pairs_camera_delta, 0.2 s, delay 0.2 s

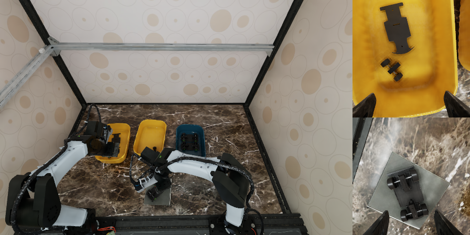R -88 313 786, -23 70 68, -46 -69 56, 61. L -341 170 868, 4 31 95, 100 4 -6, 91. Camera 866, 2 -65 -76

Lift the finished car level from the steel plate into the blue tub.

R: position x=+2 y=+7 z=+0 rotation rx=-0.3 ry=-10.8 rz=-12.4 grip=+3 | L: position x=-8 y=-13 z=+2 rotation rx=+2.9 ry=-2.4 rz=-0.4 grip=+1
